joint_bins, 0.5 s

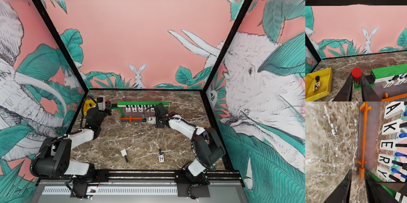R joints 34 92 62 -29 1 -62, 333 -86 116, 43 28 -86, 89 3 46, 30. L joints -11 82 31 45 1 0, 421 248 214, 98 -14 -11, -14 -99 0, 18. Camera -118 -55 897, 63 -1 -78, 0 -100 1

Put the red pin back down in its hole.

128 128 128 128 128 128 83 128 138 130 128 128 128 34
